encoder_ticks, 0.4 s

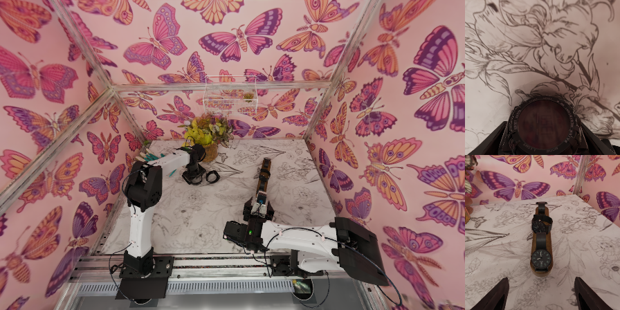R joints 72 78 41 -54 71 89, 209 -164 163, 90 -29 -33, -30 -95 2, 69. L joints -21 129 98 -57 -7 -66, 412 167 22, 8 8 -99, 71 -70 0, 71. Camera -53 -51 798, 64 0 -77, -1 -100 -1
2871,2939,2517,1439,2858,3065,69,1803,3517,3159,1405,1974,1295,71

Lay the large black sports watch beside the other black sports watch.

2871,2939,2517,1439,2858,3065,70,1805,3516,3163,1408,1942,1298,30
